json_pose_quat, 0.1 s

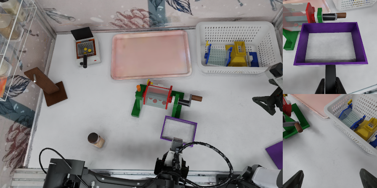R 299 -358 207, 50 50 -71, 70 -71 -1, 94. L 97 -42 144, 77 -19 -61, -25 -97 -1, 16. Camera -11 7 905, 40 8 -91, 2 -100 -8
{"right": {"position": [0.299, -0.358, 0.207], "rotation": [0.148, -0.856, -0.350, -0.351], "gripper": 0.094}, "left": {"position": [0.097, -0.042, 0.144], "rotation": [0.048, 0.891, -0.114, 0.437], "gripper": 0.016}}

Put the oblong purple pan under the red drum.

{"left": {"position": [0.099, -0.002, 0.137], "rotation": [0.050, 0.879, -0.079, 0.467], "gripper": 0.000}}
